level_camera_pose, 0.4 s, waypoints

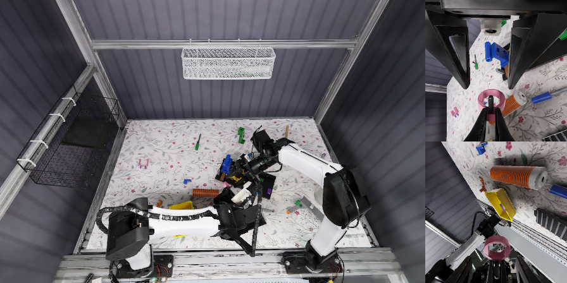R 78 708 382, -80 53 -28, 60 72 -36, 52. L 54 712 341, -2 46 89, 60 72 -36, 11. Camera 872, 0 78 63, 100 0 0
R520677346420553472560572464052 L514678335498546589560572464011

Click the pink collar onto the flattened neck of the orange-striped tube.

R516680343419552472559572463051 L513678335497546589559572465000
